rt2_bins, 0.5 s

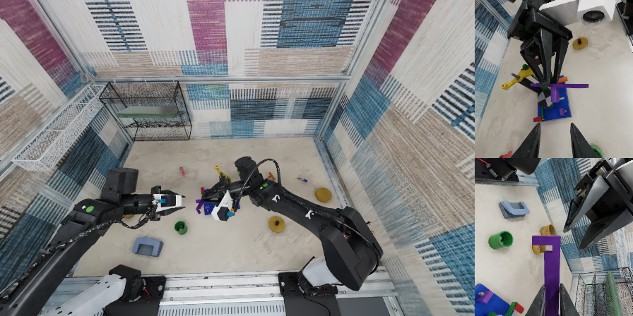R 240 48 217, -11 95 -28, 38 30 87, 13. L 216 123 241, 28 -78 -56, -92 -5 -39, 30. Camera -45 -60 794, 62 -1 -78, -3 -100 -1

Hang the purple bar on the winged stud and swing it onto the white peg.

0 128 128 128 128 128 128 255 137 112 115 126 127 128 172
